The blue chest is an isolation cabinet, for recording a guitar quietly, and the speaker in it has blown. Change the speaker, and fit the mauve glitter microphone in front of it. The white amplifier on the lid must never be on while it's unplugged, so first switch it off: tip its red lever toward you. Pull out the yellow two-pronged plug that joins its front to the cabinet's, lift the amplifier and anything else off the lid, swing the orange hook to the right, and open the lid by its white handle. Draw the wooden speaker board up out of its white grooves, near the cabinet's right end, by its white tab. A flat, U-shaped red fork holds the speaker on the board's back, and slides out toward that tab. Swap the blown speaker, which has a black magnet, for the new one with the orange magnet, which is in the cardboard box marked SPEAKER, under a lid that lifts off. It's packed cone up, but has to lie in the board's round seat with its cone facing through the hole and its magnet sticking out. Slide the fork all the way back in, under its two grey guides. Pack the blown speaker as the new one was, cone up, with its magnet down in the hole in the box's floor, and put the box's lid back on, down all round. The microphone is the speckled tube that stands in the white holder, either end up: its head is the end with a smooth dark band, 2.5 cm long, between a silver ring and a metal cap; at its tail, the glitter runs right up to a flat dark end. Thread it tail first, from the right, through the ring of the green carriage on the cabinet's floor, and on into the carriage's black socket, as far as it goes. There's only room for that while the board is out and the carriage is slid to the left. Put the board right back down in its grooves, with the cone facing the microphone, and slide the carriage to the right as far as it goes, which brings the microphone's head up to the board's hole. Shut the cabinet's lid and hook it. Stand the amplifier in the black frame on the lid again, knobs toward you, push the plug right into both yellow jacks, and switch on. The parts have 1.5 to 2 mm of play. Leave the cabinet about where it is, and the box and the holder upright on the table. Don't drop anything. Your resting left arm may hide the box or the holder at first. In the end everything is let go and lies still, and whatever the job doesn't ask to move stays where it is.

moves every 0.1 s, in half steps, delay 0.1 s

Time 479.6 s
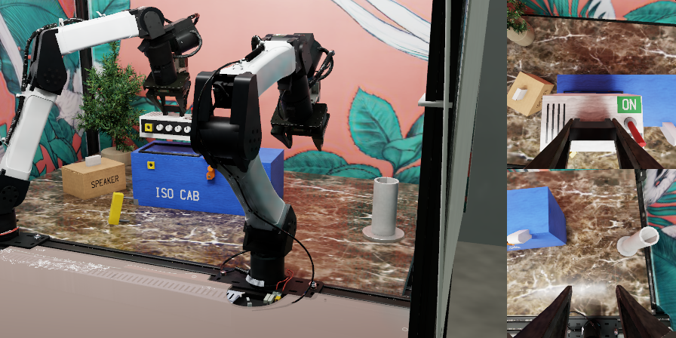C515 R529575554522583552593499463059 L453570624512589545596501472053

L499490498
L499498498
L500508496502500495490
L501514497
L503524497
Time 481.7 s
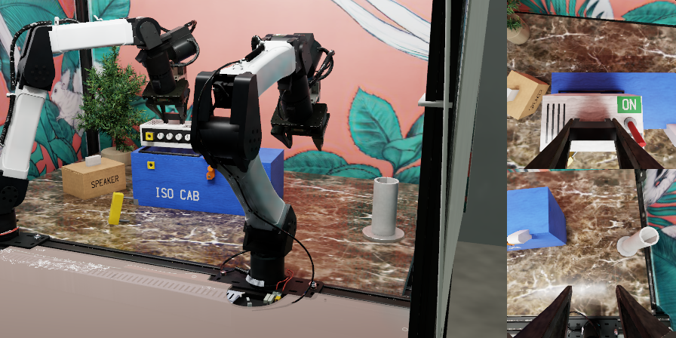C515 R529575555522582552593499463059 L453575622515587547596498472053

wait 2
L500504500
L502506499499498503490
L502508499
L503510501
L503510501
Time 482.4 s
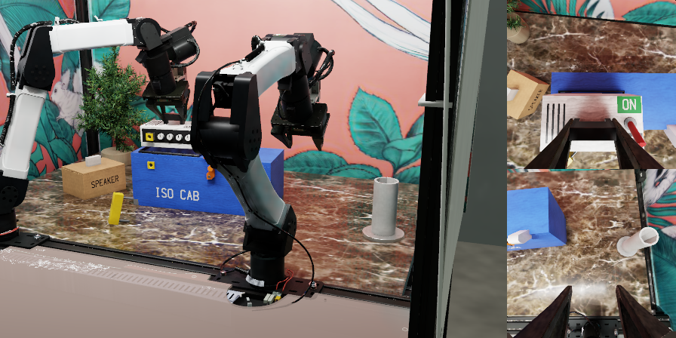C515 R529575555522582552593499463059 L453575622515587547596498473053

L503510501
L503510501
L503510501
L503510501
L503510501
L503510501
L503510501
L503510501
L502506499
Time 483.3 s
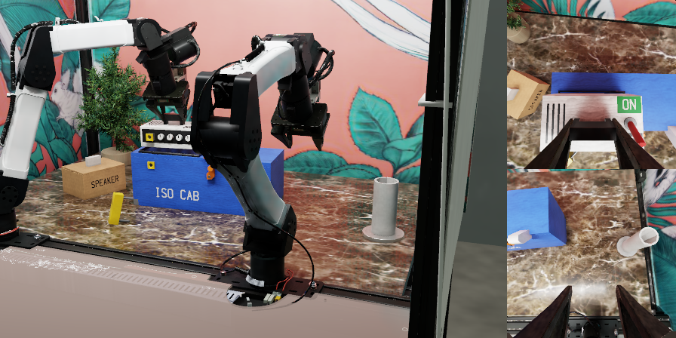C515 R529575555522582552593499463059 L453576623514587547596499473053

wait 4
L498502501
L498506501
L498512501
L498516501
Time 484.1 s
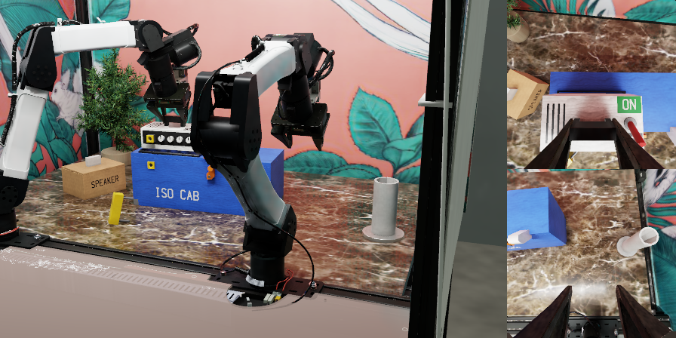C515 R529575555522582552593499463059 L454577622514588546596499473053

L498516501
L498512501
L498510501
L496512500
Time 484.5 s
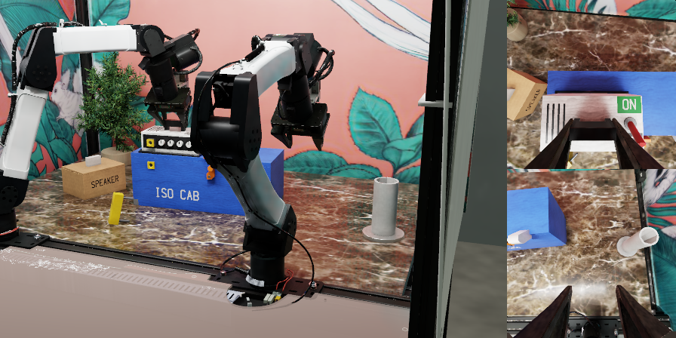C515 R529575555522582552593499463059 L454579623513588546596500473053

L497512499
L497512499
L499512498
L499512498
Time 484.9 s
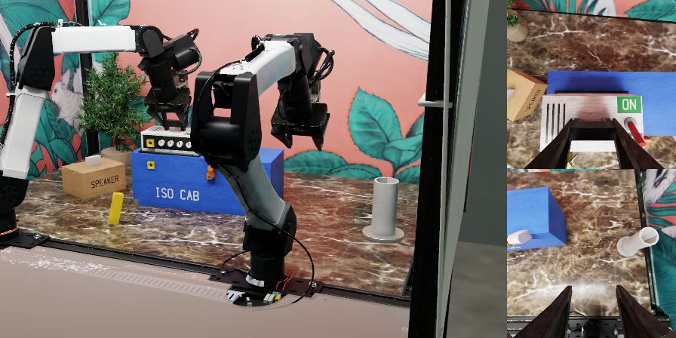C515 R529575555522582552593499463059 L454579622514587547596500473053

L499512498
L499512498
L499512496
L499510496
L499510496
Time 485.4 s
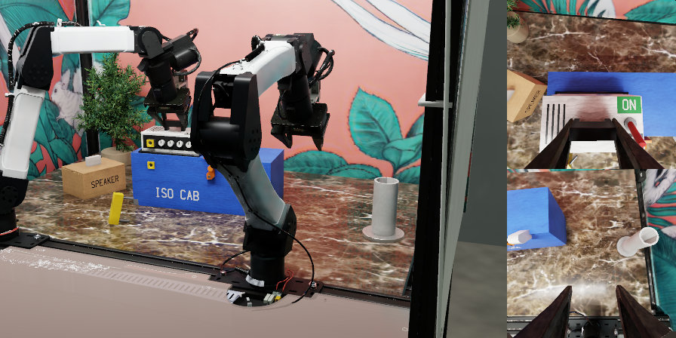C515 R529575555522582552593499463059 L454579623514586549596499473053

L499512496
L499510496
L499510496496502501523
L499510496494500502523
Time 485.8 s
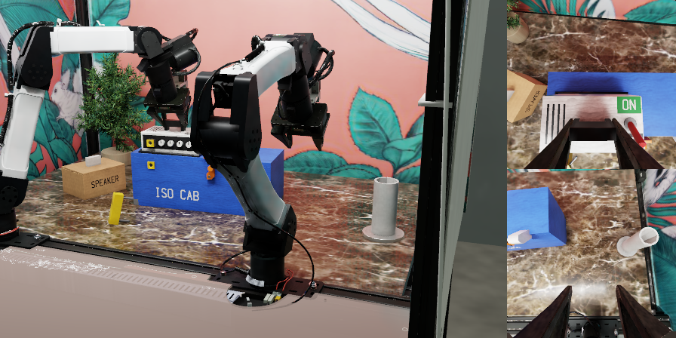C515 R529575555522582552593499463059 L454579623515586549596499473054

L499510496497500503520
L496504495
L496504495
L496504495
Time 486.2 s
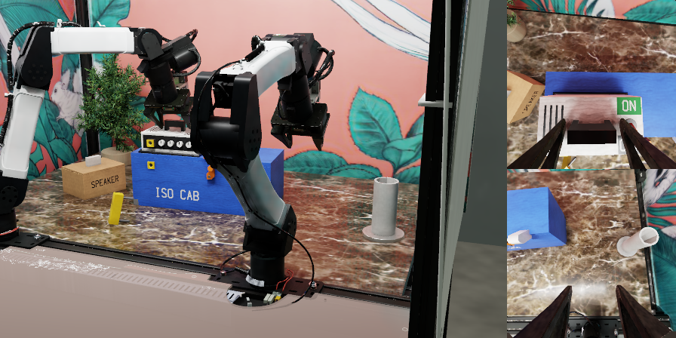C515 R529575555522582552593499463059 L454580623515586548596498473074

L496504495
L496504495
L497504497
L497502499
hold
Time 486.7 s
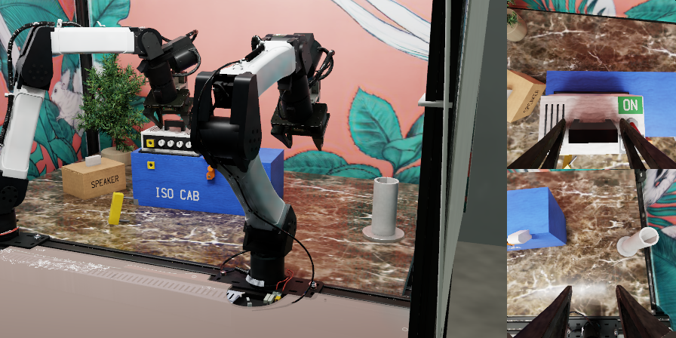C515 R529575555522582552593499463059 L454580623514587547596499473074

hold
hold
hold
L496470489
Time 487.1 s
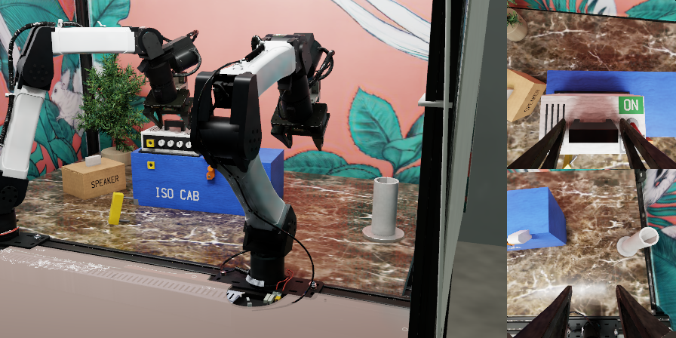C515 R529575555522582552593499463059 L453580622514587547596499473074

L492436479
L493422477
L490426478
L449458449497518503486
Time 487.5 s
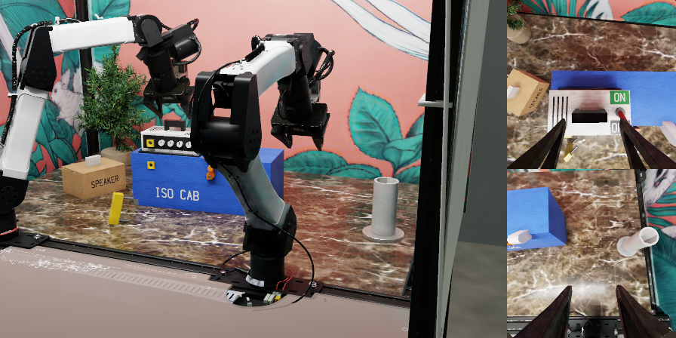C515 R529575555522582552593499463059 L454570619515587548596498473074

L414482419496536506486
L388496390494554502477
L393482380498566488484
L419506392501570480491
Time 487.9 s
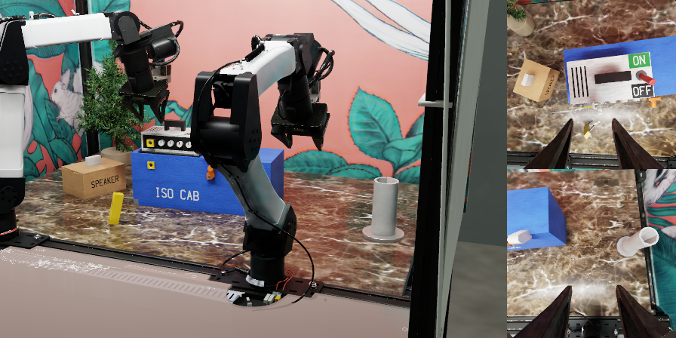C515 R529575555522582552593499463059 L435572605516590540590504456046

L438546404502574482500
L453590415503574484500
L464608422504574483500
L470610426509574478500
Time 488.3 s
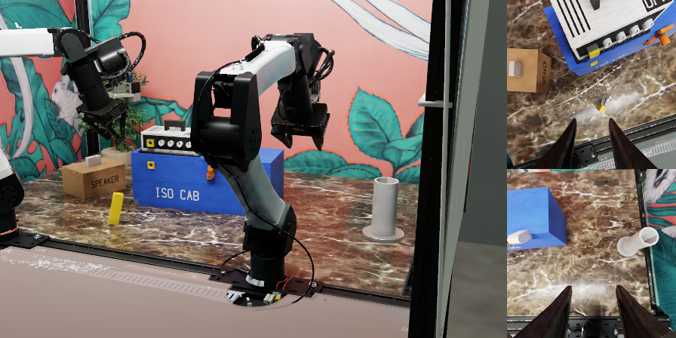C515 R529575555522582552593499463059 L419587589527591531571503430045

L477604427511574472500
L504588449510562470500
L529576470511550472500
L547534489510534475500
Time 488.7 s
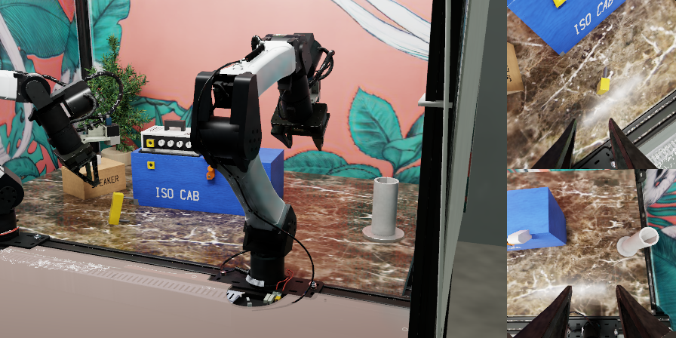C515 R529575555522582552593499463059 L410605580537590524552501414045

L546506498508522476500
L543480501506514476500
L534482500506512481500
L525486499503510484500
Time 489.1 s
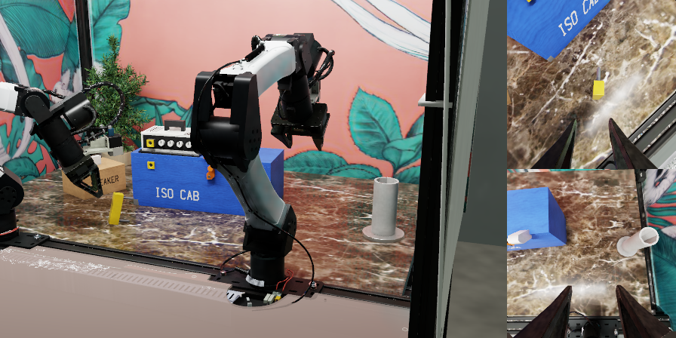C515 R529575555522582552593499463059 L413609580543588523544502410045

L523488498503508486500
L516492498502506489500
L510494498502504493500
L506496500
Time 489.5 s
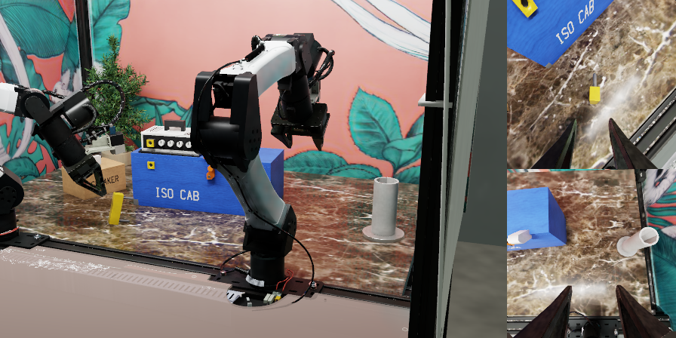C515 R529575555522582552593499463059 L416608580547586522542501409045

hold
hold
hold
hold
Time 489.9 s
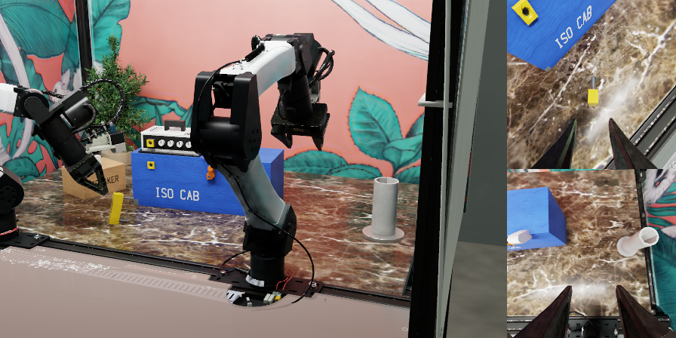C515 R529575555522582552593499463059 L416608580549585522541500409045

L505516502
L515532505498502501500
L522542509
L527538509
L525522510501502497500
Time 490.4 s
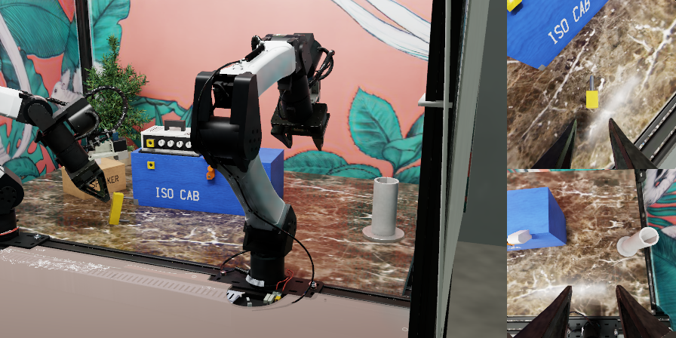C515 R529575555522582552593499463059 L418615580547586520540500408045

L525514510502502495500
L523508511504502492500
L518514508
L511510507
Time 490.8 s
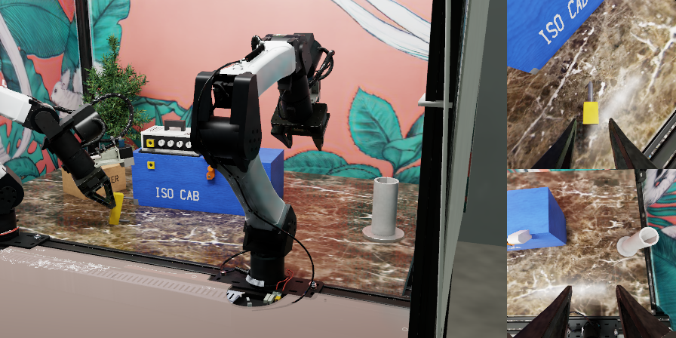C515 R529575555522582552593499463059 L421617581548585520539500408045

L511508507
L512510508
L511516507
L511516507
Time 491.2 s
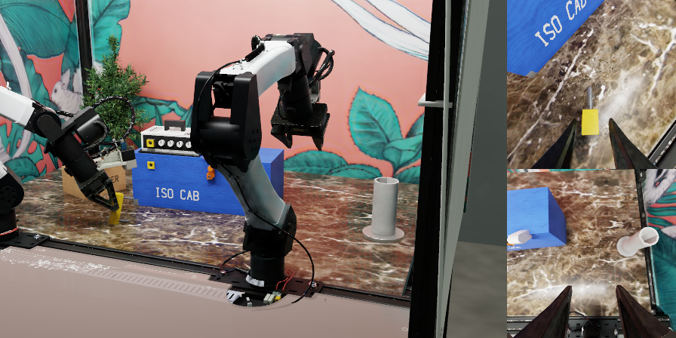C515 R529575555522582552593499463059 L422619581549585520538500408045

L508508505
L507502506
L504500505
L501502504
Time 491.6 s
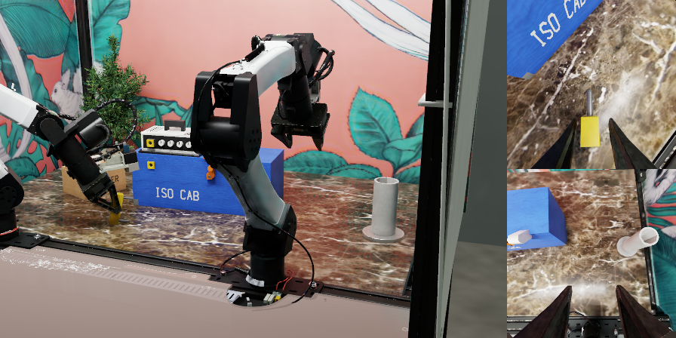C515 R529575555522582552593499463059 L423620582550584520538500408045

L499504503
L499504503
L499504503
hold
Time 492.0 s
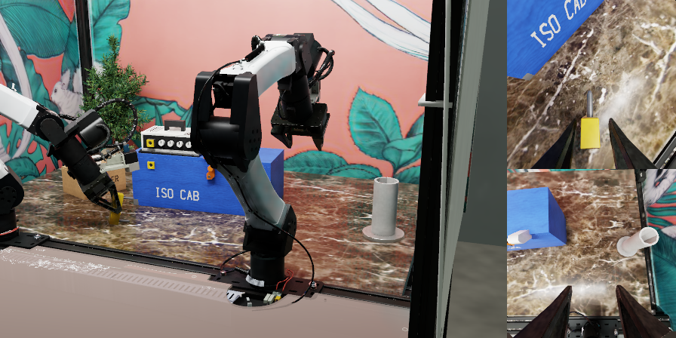C515 R529575555522582552593499463059 L423620582549584520538500408045

hold
hold
hold
L500500500500500500460
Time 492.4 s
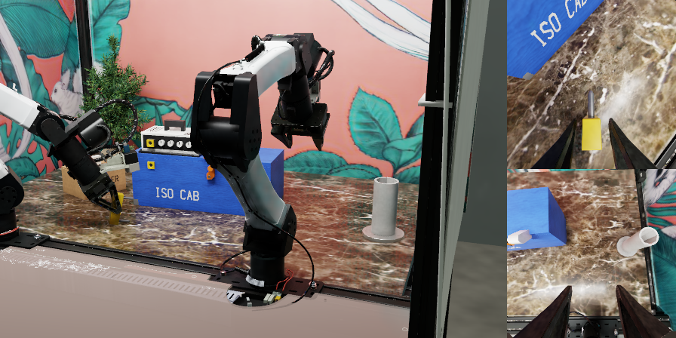C515 R529575555522582552593499463059 L423620582549585521539500408045

L500500500500500500460
L500500500501500502477
L500500500501500502484
L500500500501500502484
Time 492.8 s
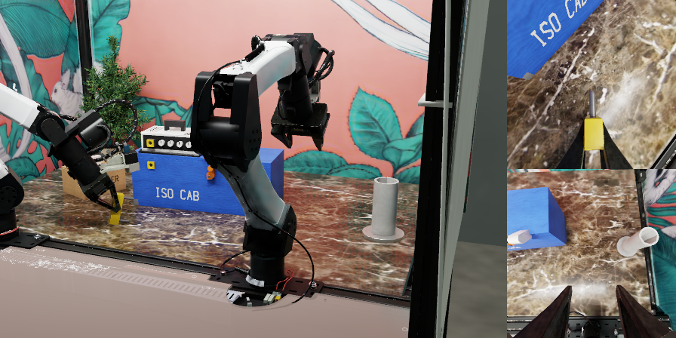C515 R529575555522582552593499463059 L423620582549585521539500408017

L497500499501500502484
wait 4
L500470500
L501442502
L514422514503468503490
L525414527510436503490
L529424536517408500490
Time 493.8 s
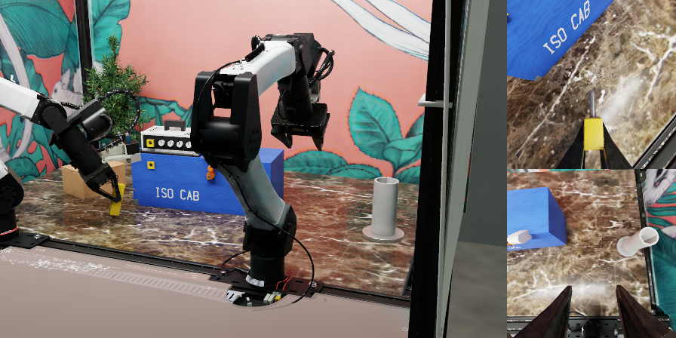C515 R529575555522582552593499463059 L425612582547585523543501410017

L522434552525386493490
L513434563538376475490
L514426572548374458490
L508432578546400457490
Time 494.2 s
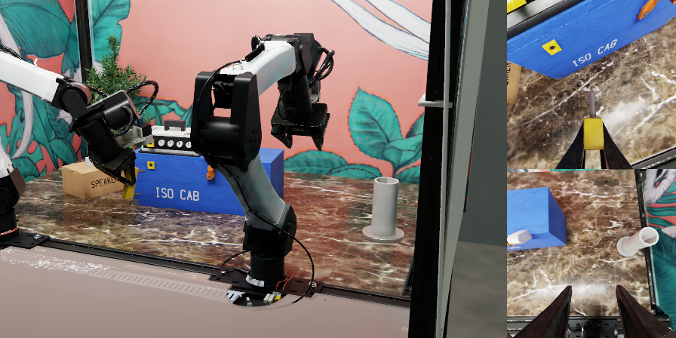C515 R529575555522582552593499463059 L433603586529580553581508442017

L508440583537428463490
L499452566526456473490
L502462544519472482490
L505472524514484486490
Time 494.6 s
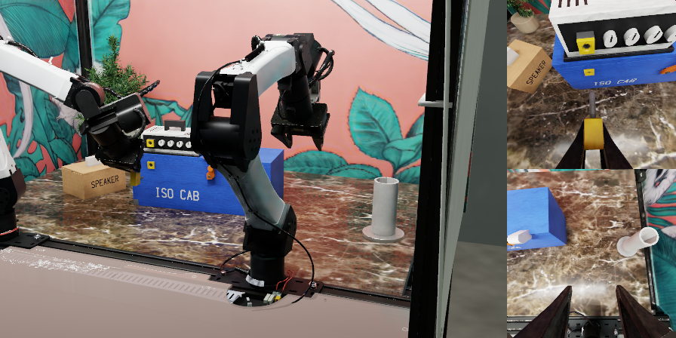C515 R529575555522582552593499463059 L433598594522569569594503467017

L504478518511490489490
L504480516510492492490
L503482514509494495490
L502484512507494495490
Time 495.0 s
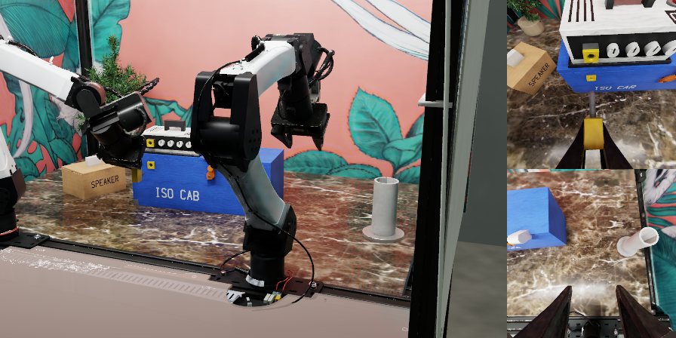C515 R529575555522582552593499463059 L433597595522567571595502469017

L503488507505496496490
L502492506
hold
hold
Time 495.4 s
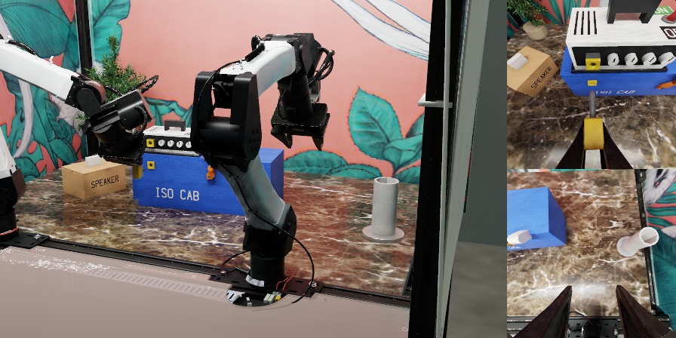C515 R529575555522582552593499463059 L434595596522565573596501471017

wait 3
L502500506
L505500513
L508498516
L512500515501502502490
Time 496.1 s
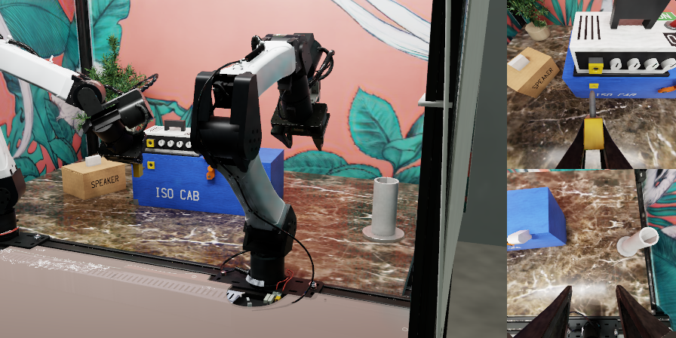C515 R529575555522582552593499463059 L434595598520564574596500473017

L512502510
L512502508
L511500511
L510500509
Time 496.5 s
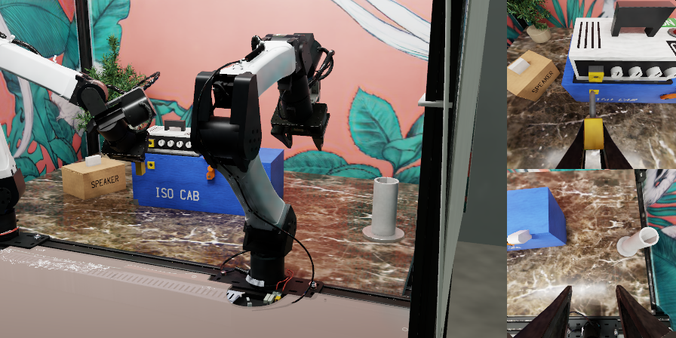C515 R529575555522582552593499463059 L435594601520563575597501474016

L510502505
L509504496498506501490
L509506495498506501490
L506506493496506501490
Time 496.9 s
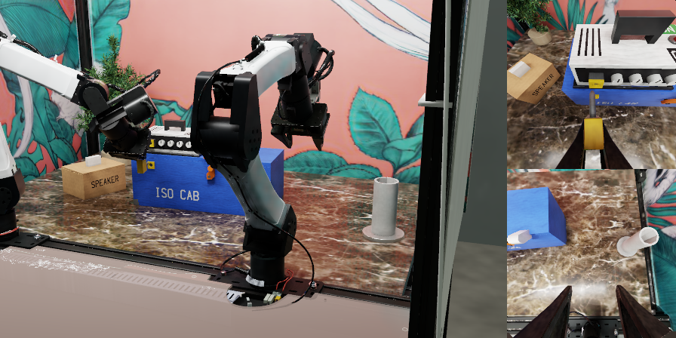C515 R529575555522582552593499463059 L435594602520563575597501474016

L506506493496506501490
L504506494
L502506495
L500506496
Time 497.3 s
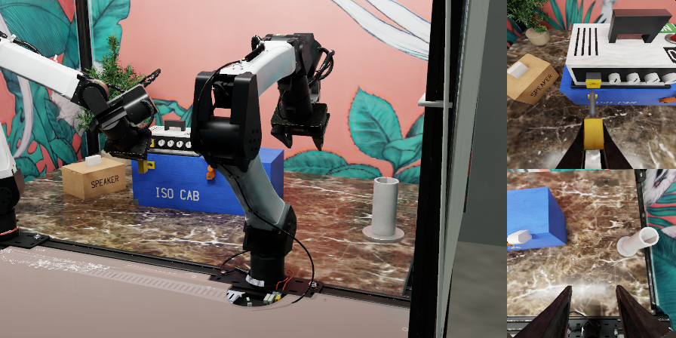C515 R529575555522582552593499463059 L436594601521563575596501472016

L501504497
L499504498
hold
hold
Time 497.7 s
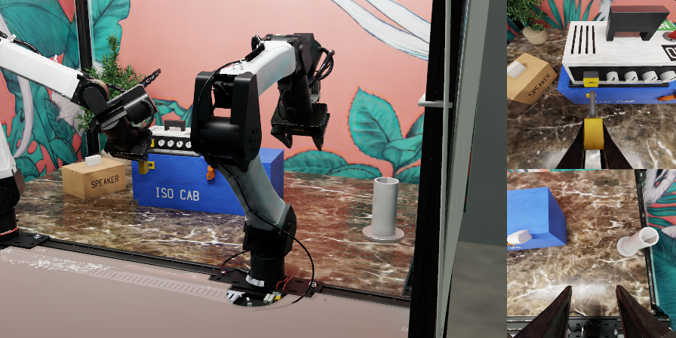C515 R529575555522582552593499463059 L436595601521564574596501471016

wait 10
L500500506503498501490
L500500513
L500500513
L500498513
L500498513
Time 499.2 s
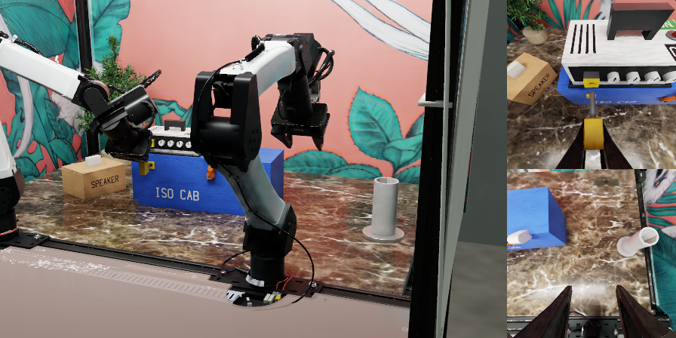C515 R529575555522582552593499463059 L436595602521564574596501472016

L501500515
L501500515
L503500514
L505498513
